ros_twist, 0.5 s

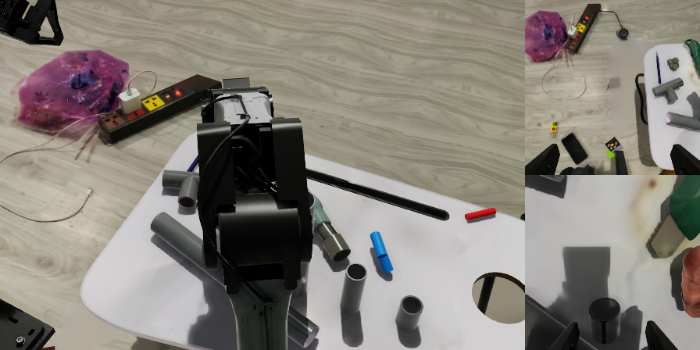R 298 -43 43, 5 0 -100, 63 -78 3, 56. L 276 273 307, 50 -1 -87, 0 -100 2, 95. Camera -207 -337 817, 59 31 -75, 47 -88 0

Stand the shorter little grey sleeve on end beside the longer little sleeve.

right_twist: {linear: {x: -0.001, y: 0.001, z: -0.030}, angular: {x: 0.00, y: 0.01, z: 0.00}}
right_gripper: {position: 0.056}
left_twist: {linear: {x: 0.000, y: 0.000, z: 0.000}, angular: {x: 0.00, y: 0.00, z: 0.00}}
left_gripper: {position: 0.095}
